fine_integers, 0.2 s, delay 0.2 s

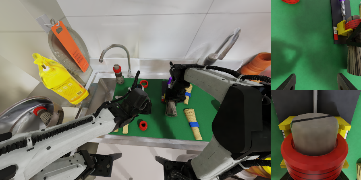R 342 -192 48, -8 0 -100, -12 -99 1, 53. L 292 -30 87, 52 -44 -73, -15 -89 42, 62. Camera 78 -2 556, 55 7 -83, 7 -100 -3
34234,-19209,4839,31298,-1866,-1237,5315,29208,-3018,8702,25602,-310,7783,6180

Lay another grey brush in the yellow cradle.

34565,-19264,5007,31354,-1868,-523,1274,29212,-3017,8700,25590,-286,7758,6164
